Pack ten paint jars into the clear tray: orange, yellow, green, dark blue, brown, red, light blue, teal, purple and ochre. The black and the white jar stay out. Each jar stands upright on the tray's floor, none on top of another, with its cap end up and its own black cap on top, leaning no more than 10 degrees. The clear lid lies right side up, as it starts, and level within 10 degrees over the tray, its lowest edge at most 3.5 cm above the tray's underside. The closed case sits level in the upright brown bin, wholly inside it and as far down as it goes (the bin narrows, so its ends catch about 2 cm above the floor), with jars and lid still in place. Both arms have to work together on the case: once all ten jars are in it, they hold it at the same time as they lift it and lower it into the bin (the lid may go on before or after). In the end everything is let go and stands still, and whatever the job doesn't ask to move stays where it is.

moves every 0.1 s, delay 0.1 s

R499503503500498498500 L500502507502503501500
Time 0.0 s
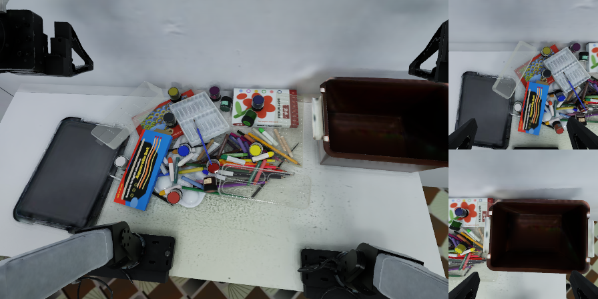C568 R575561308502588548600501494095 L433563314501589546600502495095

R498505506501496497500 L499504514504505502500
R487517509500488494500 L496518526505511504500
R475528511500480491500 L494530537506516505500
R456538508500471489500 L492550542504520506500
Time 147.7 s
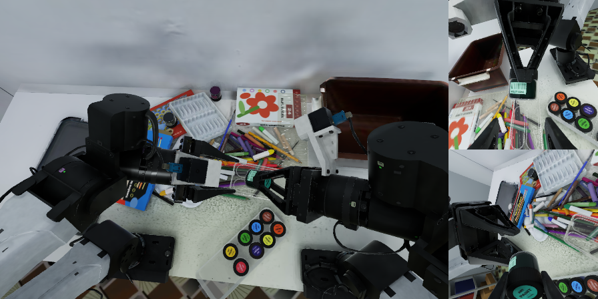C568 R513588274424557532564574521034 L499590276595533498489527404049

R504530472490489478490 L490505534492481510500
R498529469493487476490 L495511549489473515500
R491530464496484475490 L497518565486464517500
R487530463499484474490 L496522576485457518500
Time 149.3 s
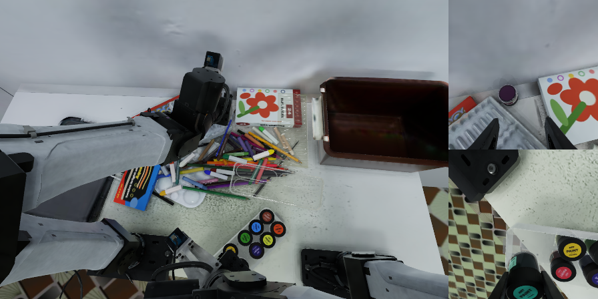C568 R489618233478598499567516572034 L490618340511555583599502486049

R506503503502502496490 L488508521511472493500
R507503503501502497490 L493507518508480496500
R507503503501502496490 L494503517506486498500
R507504503501502496490 L494503515504490500500
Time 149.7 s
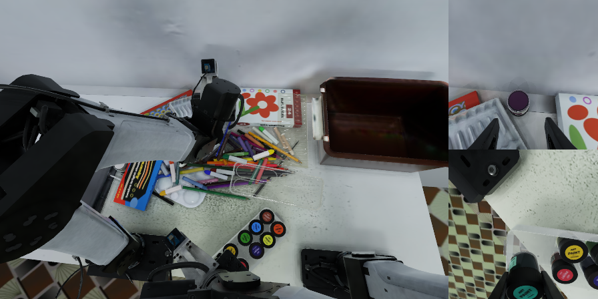C568 R488618233478598499567516572034 L488623344497549587600497505049

R507504503501502496490 L493504511502492501500
R507503503501502496490 L493503508501494502500
R507504503501503496490 L494502506501495502500
R507503503501503496490 L494502504501495502500
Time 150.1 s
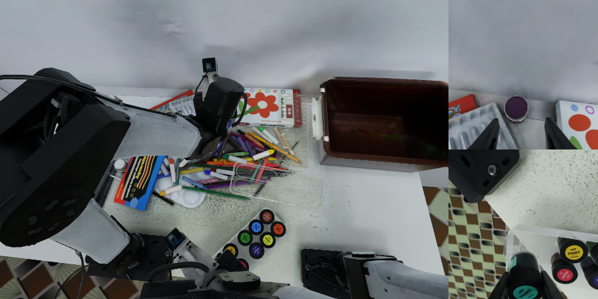C568 R488618233478598499567516572034 L489624346496549587600496506049

R507503503501502496490 L494502504501495502500
R507503503501502496490 L494502504501495502500
R507504503501502496490 L494502504501495503500
R508504503501502496490 L494502504501495503500
R507504503501502496490 L494501503501496502500
R508504503501502496490 L495501503501497502500
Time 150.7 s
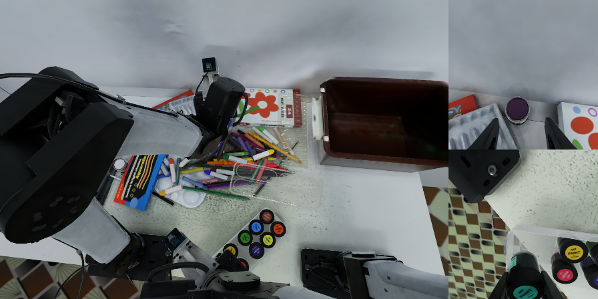C568 R488618233478598499567516572034 L488624346495548587600497508049

R507504503501503496490 L496501502501497502500
R507504503501503496490 L495501502501497502500
R508504503501502496490 L495501502501497502500
R508504503501502496490 L496501502500497502500
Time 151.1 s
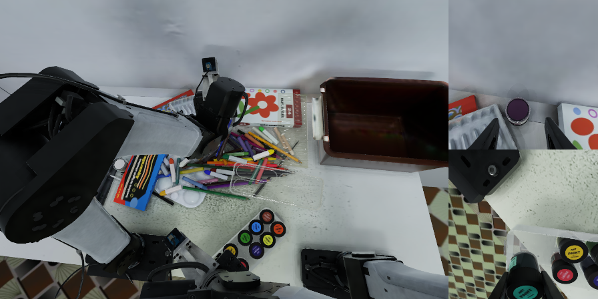C568 R488618233478598499567516572034 L488624346495548588600496508049

R507504503501502496490 L495502502500497502500
R508504503501502496490 L495502501500497502500
R508504503501502496490 L495502501500497502500
R508504503501502496490 L495502501500497502500
R507504503501502496490 L495502501500497502500
R508504503501502496490 L495502501500497502500
R507504503501502496490 L496503501
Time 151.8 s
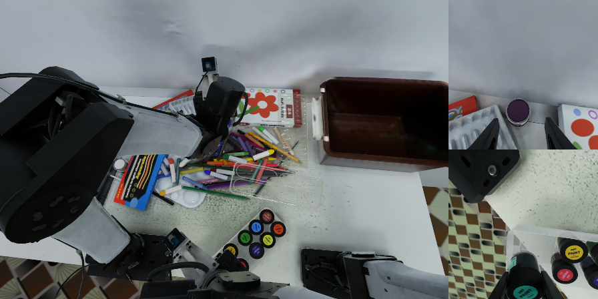C568 R488618233478598499567516572034 L488623347494547588600497509049

R507503503501502497490 L497502501
R507504503501502496490 L498502500
R507503503501502497490
R507504503501502496490
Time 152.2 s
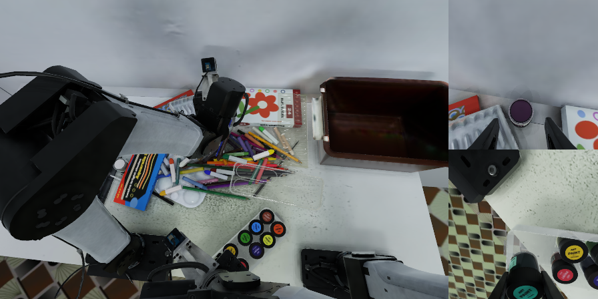C568 R488618233478598499567516572034 L487624347492547588599497511049

R507504503501502496490
R507504503501502496490
R506505503501503496490 L500501502
R505507502500503496490 L501501503
R505511502500503495490 L501505508
R505514502500503494490 L500509511499498501500
R504516502500503493490 L498516514498498502500
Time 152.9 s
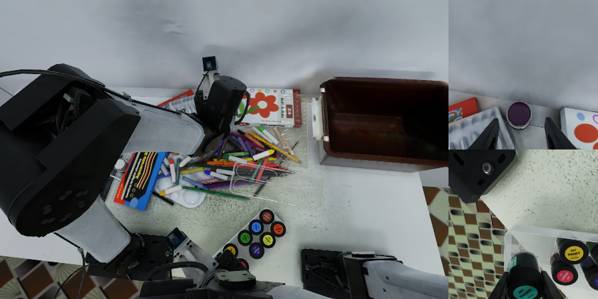C568 R489620233482598499569513571034 L488625349491548588599498511049

R503516502500502492490 L497519515497497502500
R502517502500502492490 L495517512498497502500
R500518502500502491490 L495515509498498501500
R502519502500502491490 L496509504
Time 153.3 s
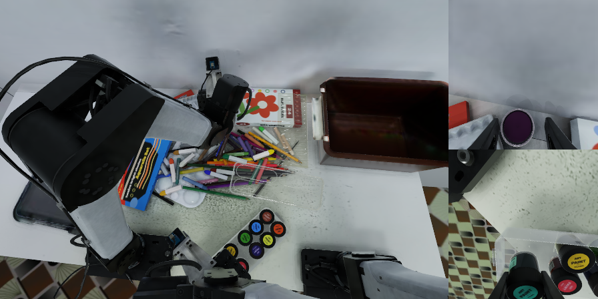C568 R489625233488599500570508571034 L487631352488550586599500514049

R505519503500502491490 L497504503
R510515507500504492490 L499500502500500500477
R513512511500506493490 L499498502500500499477
R515510515500507494490 L499499502500500499487
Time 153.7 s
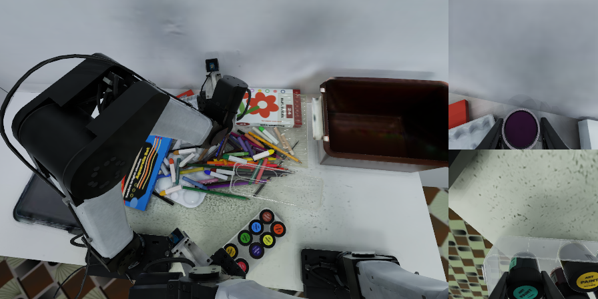C568 R489631235496600500571503570034 L487632353487551585599501514033

R518512516500508493490 L499499502500500500494
R518512512500506493490 L499499501500500500494
R518511508500505493490 L499499500500500500494
R516509505500503494514 L499491496501501499504
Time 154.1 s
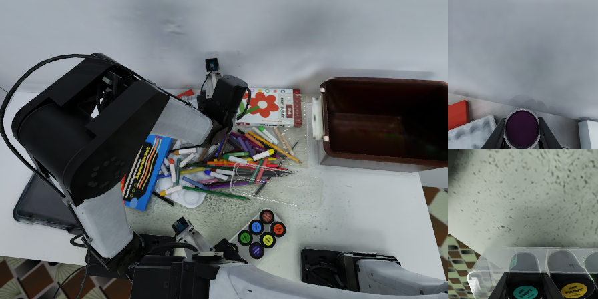C568 R490631238497600500575503566034 L486632353487551585599502515033

R516509505500503494506 L498482493503501497500
R516509504500502494500 L502473487502503493500
R515508502500502494500 L507464483502505488500
R515508502500502494500 L515467480496507479500
